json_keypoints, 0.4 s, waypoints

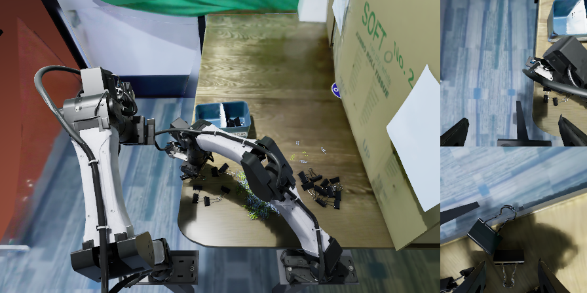R 331 152 27, 7 14 -99, 92 -39 1, 52. L 267 280 321, 48 3 -88, 3 -100 -2, 92. Camera -149 42 866, 57 2 -82, 0 -100 -2
{"right": {"points": [322.4, 135.0, 145.7, 297.4, 165.7, 26.8, 363.7, 137.4, 27.4]}, "left": {"points": [209.6, 276.7, 426.3, 268.6, 224.3, 320.0, 265.1, 336.0, 321.7]}}

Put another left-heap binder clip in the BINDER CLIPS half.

{"right": {"points": [323.2, 135.1, 133.3, 295.2, 163.0, 14.3, 362.5, 136.4, 14.2]}, "left": {"points": [209.5, 276.7, 426.2, 268.6, 224.3, 320.0, 265.1, 336.0, 321.7]}}
